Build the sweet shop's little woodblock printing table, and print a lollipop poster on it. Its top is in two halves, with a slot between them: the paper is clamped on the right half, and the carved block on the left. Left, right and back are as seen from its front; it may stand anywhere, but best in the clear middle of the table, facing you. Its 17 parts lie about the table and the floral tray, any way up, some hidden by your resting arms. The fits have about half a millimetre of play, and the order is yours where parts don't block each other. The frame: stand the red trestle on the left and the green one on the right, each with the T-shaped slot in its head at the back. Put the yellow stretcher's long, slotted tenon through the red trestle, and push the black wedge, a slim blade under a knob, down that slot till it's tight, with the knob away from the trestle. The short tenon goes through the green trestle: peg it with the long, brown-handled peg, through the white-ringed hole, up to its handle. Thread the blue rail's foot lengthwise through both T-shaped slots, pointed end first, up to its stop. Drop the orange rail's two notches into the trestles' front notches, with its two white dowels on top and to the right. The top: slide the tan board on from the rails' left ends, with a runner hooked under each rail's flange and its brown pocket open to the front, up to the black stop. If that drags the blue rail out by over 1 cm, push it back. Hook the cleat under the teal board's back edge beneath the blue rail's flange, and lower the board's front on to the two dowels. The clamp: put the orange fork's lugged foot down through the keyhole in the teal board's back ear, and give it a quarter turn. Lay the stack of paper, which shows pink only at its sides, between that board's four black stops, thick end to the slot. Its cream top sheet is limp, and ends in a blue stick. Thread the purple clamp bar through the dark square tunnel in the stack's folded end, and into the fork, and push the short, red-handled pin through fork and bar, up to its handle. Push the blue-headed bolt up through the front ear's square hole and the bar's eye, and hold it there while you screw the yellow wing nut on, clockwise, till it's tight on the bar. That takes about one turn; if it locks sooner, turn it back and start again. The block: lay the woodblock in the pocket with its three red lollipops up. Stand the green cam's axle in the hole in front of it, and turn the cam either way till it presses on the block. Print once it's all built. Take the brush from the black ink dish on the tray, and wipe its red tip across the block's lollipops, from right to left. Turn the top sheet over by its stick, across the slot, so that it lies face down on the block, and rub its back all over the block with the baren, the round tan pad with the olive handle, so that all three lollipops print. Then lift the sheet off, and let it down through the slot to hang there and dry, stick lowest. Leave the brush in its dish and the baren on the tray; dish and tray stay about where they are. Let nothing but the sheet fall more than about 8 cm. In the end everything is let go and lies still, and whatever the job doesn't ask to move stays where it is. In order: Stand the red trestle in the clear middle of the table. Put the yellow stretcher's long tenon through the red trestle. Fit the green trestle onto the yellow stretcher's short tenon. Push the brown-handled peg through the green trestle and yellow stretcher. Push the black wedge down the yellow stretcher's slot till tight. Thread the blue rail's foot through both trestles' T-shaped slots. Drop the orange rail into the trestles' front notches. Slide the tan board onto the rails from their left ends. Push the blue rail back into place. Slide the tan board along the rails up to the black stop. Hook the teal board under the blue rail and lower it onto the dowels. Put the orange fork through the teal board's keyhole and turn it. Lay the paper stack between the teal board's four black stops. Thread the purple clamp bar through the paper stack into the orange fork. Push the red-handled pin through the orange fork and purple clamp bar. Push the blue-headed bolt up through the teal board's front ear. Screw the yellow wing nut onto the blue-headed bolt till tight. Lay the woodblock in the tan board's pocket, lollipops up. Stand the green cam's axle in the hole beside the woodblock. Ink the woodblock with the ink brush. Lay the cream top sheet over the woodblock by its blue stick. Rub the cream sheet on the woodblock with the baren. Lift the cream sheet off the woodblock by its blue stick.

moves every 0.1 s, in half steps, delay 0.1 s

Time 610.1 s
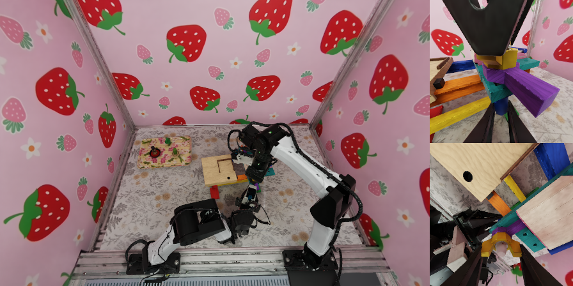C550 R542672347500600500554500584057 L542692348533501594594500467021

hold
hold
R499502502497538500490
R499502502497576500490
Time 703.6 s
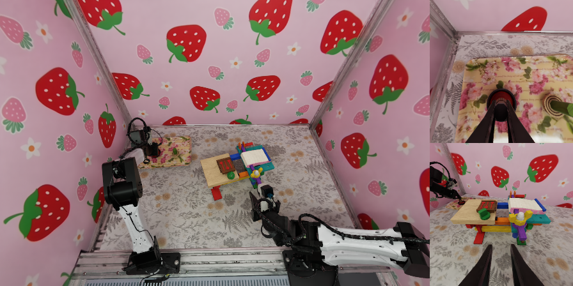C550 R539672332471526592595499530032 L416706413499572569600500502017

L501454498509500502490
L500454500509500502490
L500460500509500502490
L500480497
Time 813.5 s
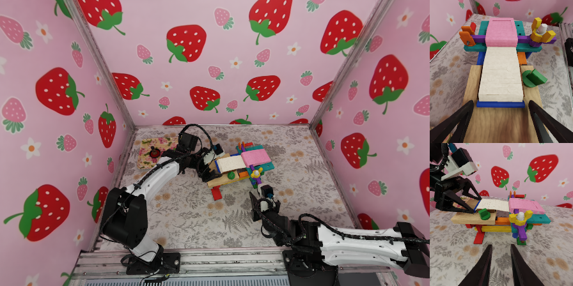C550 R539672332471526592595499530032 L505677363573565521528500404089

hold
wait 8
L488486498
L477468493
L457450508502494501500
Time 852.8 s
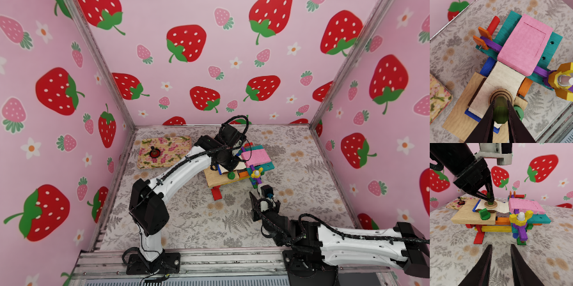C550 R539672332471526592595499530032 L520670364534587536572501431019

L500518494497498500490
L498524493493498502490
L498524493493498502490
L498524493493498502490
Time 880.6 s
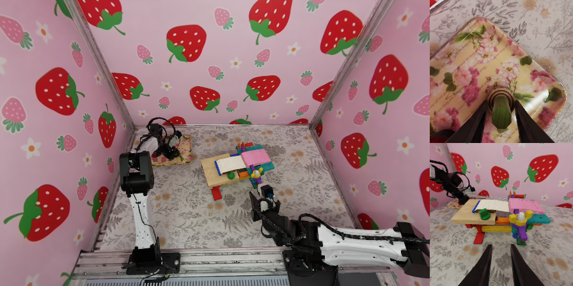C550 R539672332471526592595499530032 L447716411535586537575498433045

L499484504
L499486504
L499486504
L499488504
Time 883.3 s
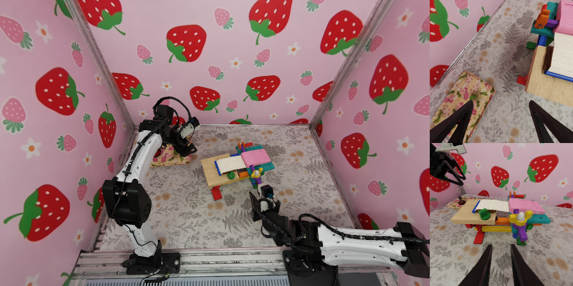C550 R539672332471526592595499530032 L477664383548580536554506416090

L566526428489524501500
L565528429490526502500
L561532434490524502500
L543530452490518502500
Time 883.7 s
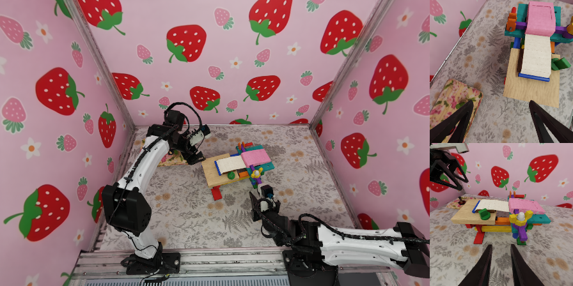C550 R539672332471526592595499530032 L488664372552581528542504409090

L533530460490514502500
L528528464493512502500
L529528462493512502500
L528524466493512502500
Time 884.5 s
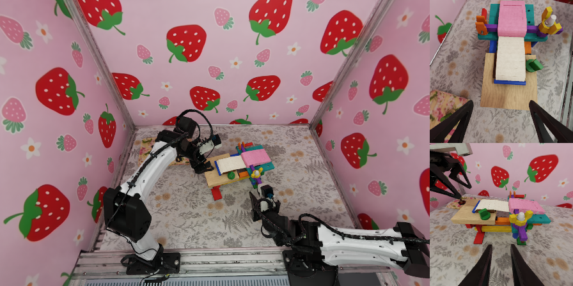C550 R539672332471526592595499530032 L496666364555581520532502405090

L515522482496506502500
L514522483496506502500
L512522489496504502500
L508522494
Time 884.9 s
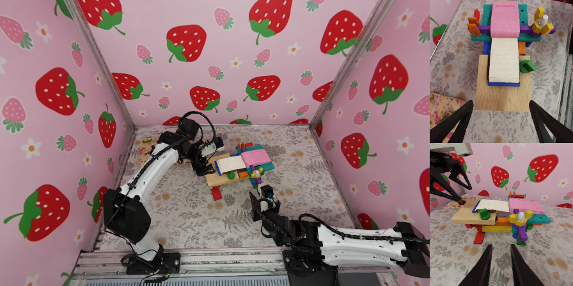C550 R539672332471526592595499530032 L498667361555582518530501405090

L505520497
L504520498
L504520498
L504520498
L503516497
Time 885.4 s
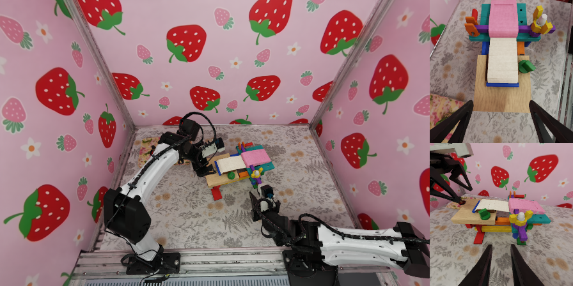C550 R539672332471526592595499530032 L498668361555582518529501404090

L503512500
L502508501
L502506501
L500506500
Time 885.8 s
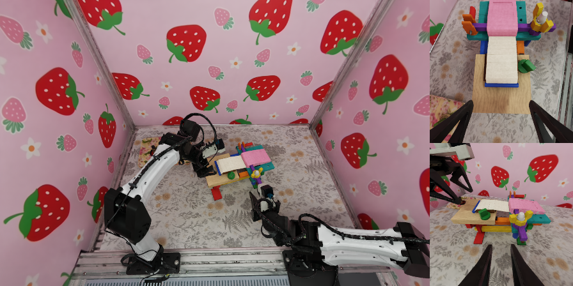C550 R539672332471526592595499530032 L498668361555582517529501404090

L500506500
L500506500
L500506500
L500506500
L500506500
L500504500
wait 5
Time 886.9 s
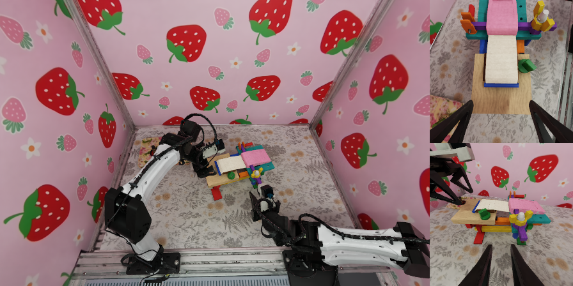C550 R539672332471526592595499530032 L498669361555582517529500404091

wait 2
L509514505
L516526506
L516526506
L516524509
L515516513
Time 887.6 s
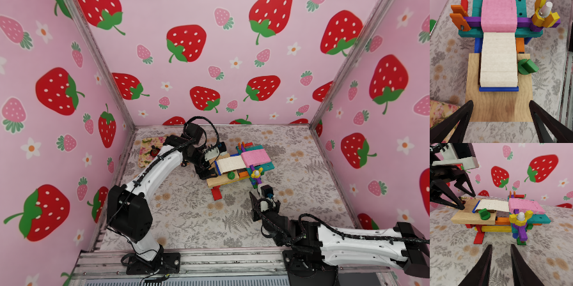C550 R539672332471526592595499530032 L501674360554583514528499404091

L514516514
L508512512
L505510512
L507508511
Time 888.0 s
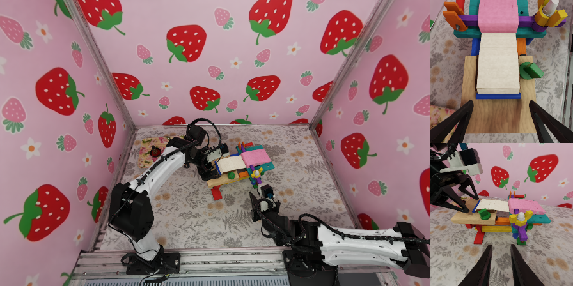C550 R539672332471526592595499530032 L503676361555582515528499404091

L507508511
L505514509
L507514511
L504512511
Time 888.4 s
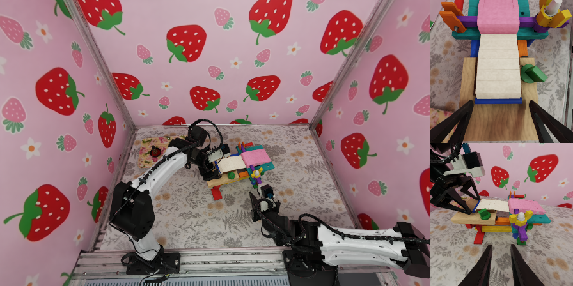C550 R539672332471526592595499530032 L504678361556582515527499404091

L502508510
L498502509
L496502507
L496500507
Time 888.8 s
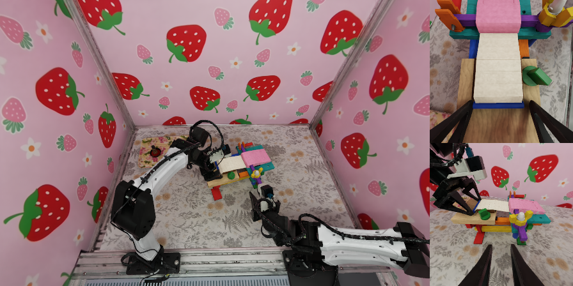C550 R539672332471526592595499530032 L505678362556582515527499404091

L496500507
L496500505
L496500505
hold
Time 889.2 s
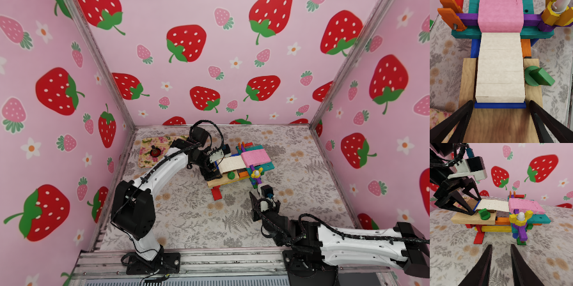C550 R539672332471526592595499530032 L505679362555582516529500404091

hold
hold
hold
L500500500500500500478
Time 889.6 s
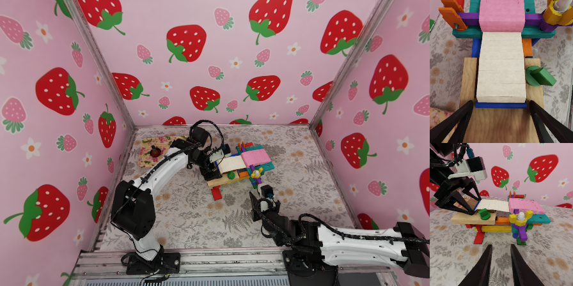C550 R539672332471526592595499530032 L504679362555582517529500404091

L500500500500500500478
L500500500500500500489
L500500500500500500495
L500500500500500500495
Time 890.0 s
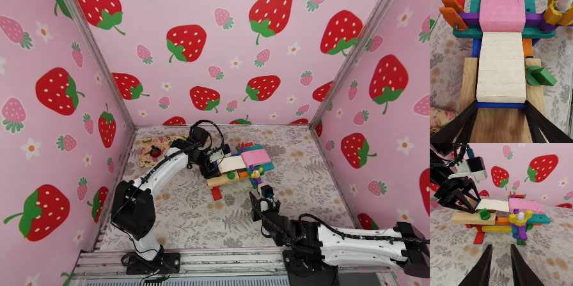C550 R539672332471526592595499530032 L504679363554582517529500404074

L501500498500500500495
L500500500500500500505
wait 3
L501486498
L504472498
L510452501
L519434503
L523428504501500496500
L524430502501500493500
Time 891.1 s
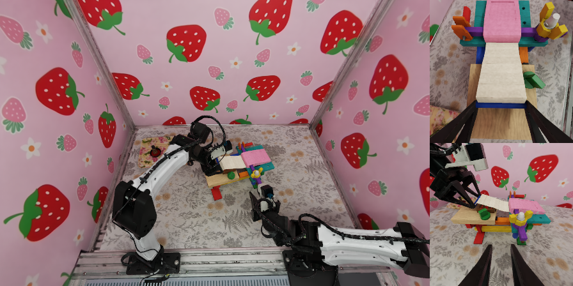C550 R539672332471526592595499530032 L507670363555582517529501404074

L527434505501500493500
L533434507501500490500
L541436511502500488500
L543440510502500488500
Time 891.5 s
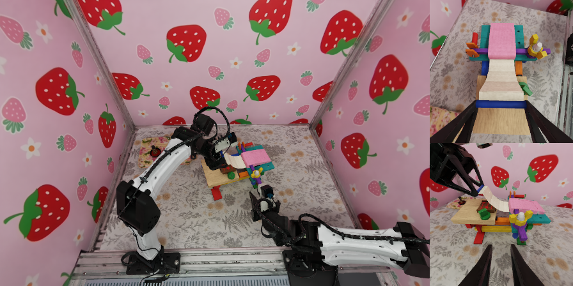C550 R539672332471526592595499530032 L512661365558579518529500404074

L549444513502500488500
L554448514502500488500
L552456515502500488500
L547464513503500490500
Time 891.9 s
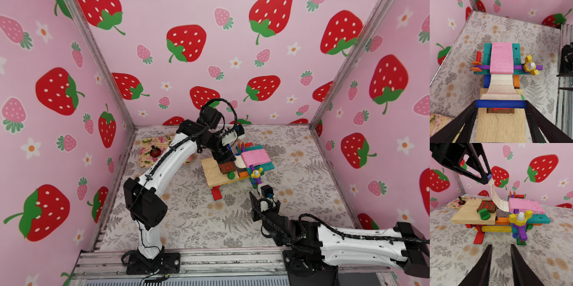C550 R539672332471526592595499530032 L520654367562576519529500404074

L539472512502500491500
L525478508501500493500
L523482507502500494500
L520486507502500494500
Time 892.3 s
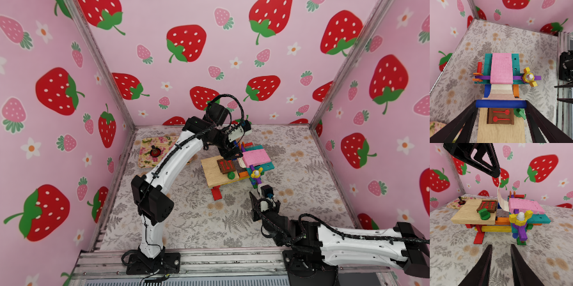C550 R539672332471526592595499530032 L525652369564574520529500404074

L523486507502500494500
L525486508502500494500
L525484508502500491500
L525484508502500491500
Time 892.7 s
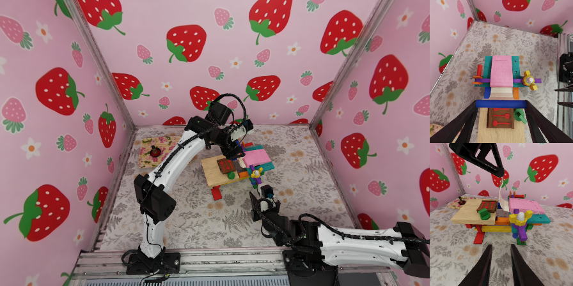C550 R539672332471526592595499530032 L528651369565574520529500404074

L525484508502500491500
L520484507502500494500
L515484504502500494500
L510486503
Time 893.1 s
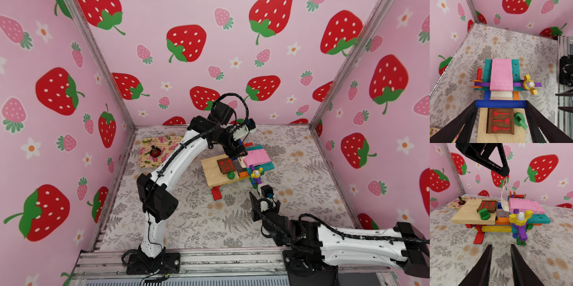C550 R539672332471526592595499530032 L530651370566573520529500404074

L506488502
L506486502
L506488502
L506488502
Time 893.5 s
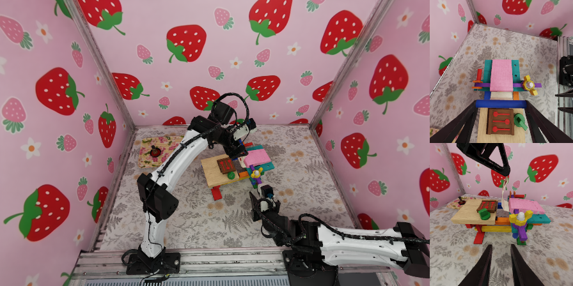C550 R539672332471526592595499530032 L530650370566572520529500404074

L506492502
L503494503
L503498503
hold
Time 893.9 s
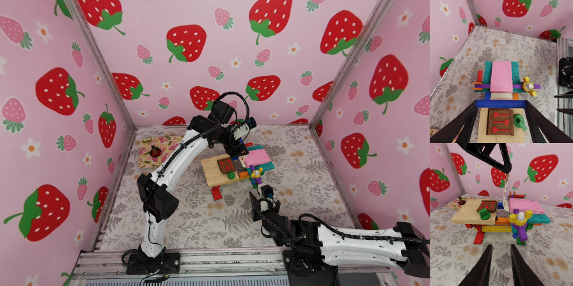C550 R539672332471526592595499530032 L531649370567572521529500404074

hold
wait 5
L499516502499500504500
L497532500498500509500
L496546499497500510500
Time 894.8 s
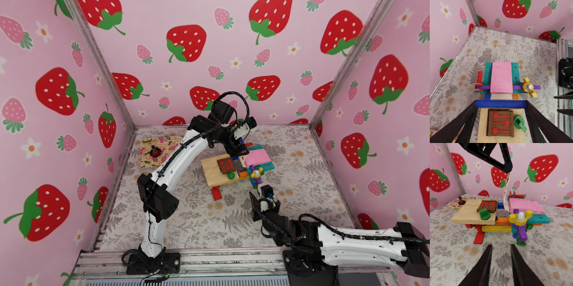C550 R539672332471526592595499530032 L531649370567571521529500404074

L491558498496500515500
L490560497496500517500
L490554497496500517500
L493540496497500513500
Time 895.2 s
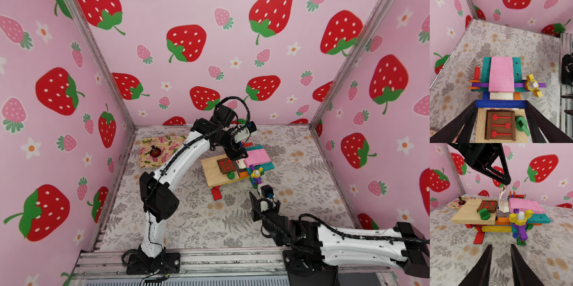C550 R539672332471526592595499530032 L531656370563575519529500404074

L491544498496500515500
L491546498496500515500
L490546497496500517500
L488540495496500515500
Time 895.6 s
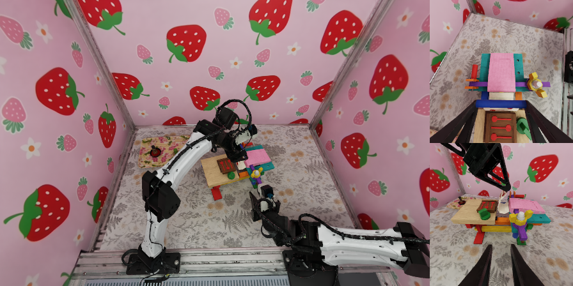C550 R539672332471526592595499530032 L531661371561577518529500404074

L487536497497500513500
L484534494497500513500
L485536496496500515500
L485536496496500515500
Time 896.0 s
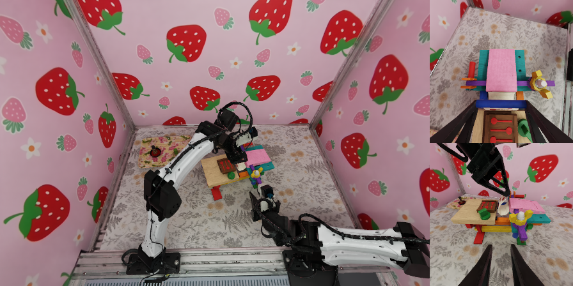C550 R539672332471526592595499530032 L531663371558579517529500404074

L485536496496500515500
L484530494497500513500
L484524494498500512500
L484522494498500512500
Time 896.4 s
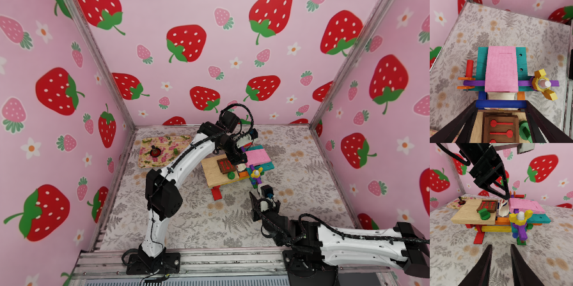C550 R539672332471526592595499530032 L531666371557581517529500404074

L484518494498500512500
L485518496498500509500
L485516496498500509500
L488514495498500509500
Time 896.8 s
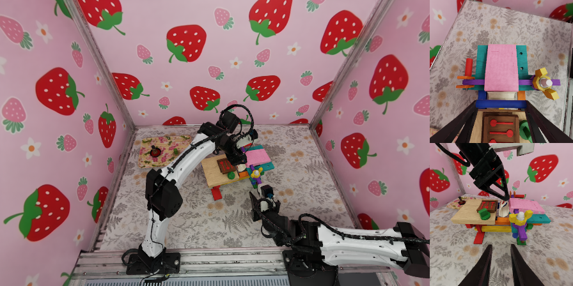C550 R539672332471526592595499530032 L531667370555582517529500404074

L491510495498500506500
L494506498
L497504497
hold
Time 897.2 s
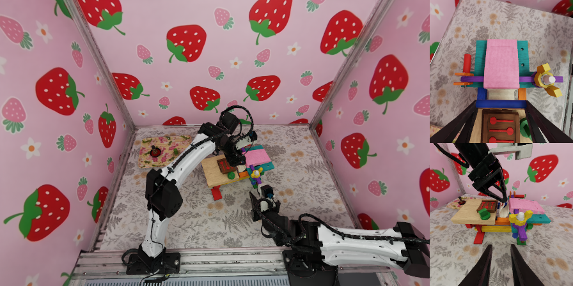C550 R539672332471526592595499530032 L529668370553583516529500404074

hold
hold
hold
hold
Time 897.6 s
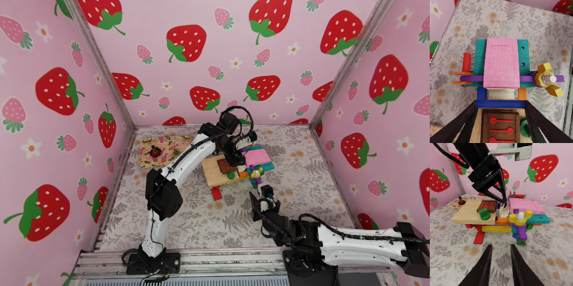C550 R539672332471526592595499530032 L529668370553583516529500404074

L498510499498500506500
L497520497495500512500
L494528498494500516500
L497524497496500515500
L497516497498500512500
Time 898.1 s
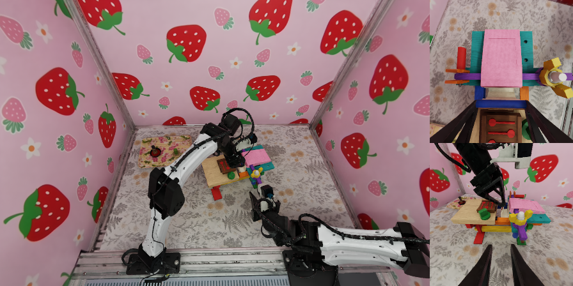C550 R539672332471526592595499530032 L528673370547587514529499404074

L498502499499500507500
L501500498500500506500
L503502500499500507500
L501508498499500507500
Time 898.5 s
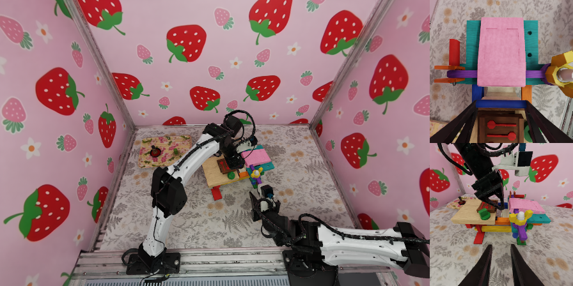C550 R539672332471526592595499530032 L528675370543589513529500404074

L503510500499500507500
L501504498
hold
L504494498
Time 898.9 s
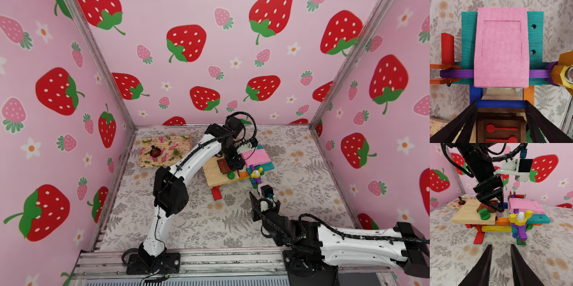C550 R539672332471526592595499530032 L527677369539591512529500404074

L506492500
L506492500
L506492500
L503494500
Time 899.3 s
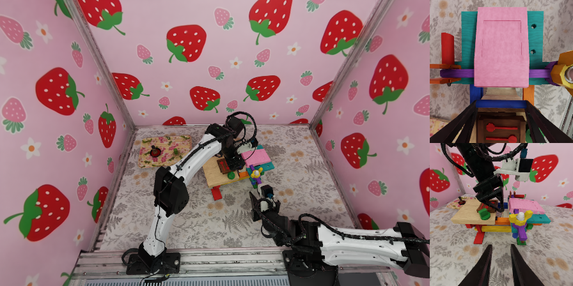C550 R539672332471526592595499530032 L527677369539591512529500404074

L503496500
hold
hold
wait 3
L503500500498500499514
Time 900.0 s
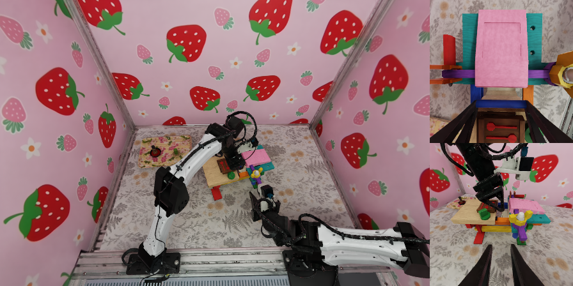C550 R539672332471526592595499530032 L528676369540591513529501404074

L503500500498500499514
L500500500498500499509
hold
hold
